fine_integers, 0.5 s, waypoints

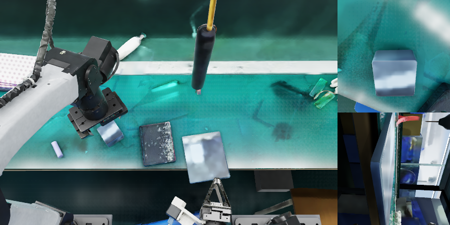R 109 -110 13, 99 -11 -6, 7 2 100, 58. L 246 163 86, -2 0 -100, 56 -83 -1, 76. Camera 3 -2 720, 40 1 -92, 0 -100 -1
10942,-10971,1298,12878,11866,10749,5760,24614,16325,8637,-30010,-9233,246,7650

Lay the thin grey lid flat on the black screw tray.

12028,-10480,1236,13053,12031,11044,5644,24677,16303,8637,-30016,-9253,222,7588
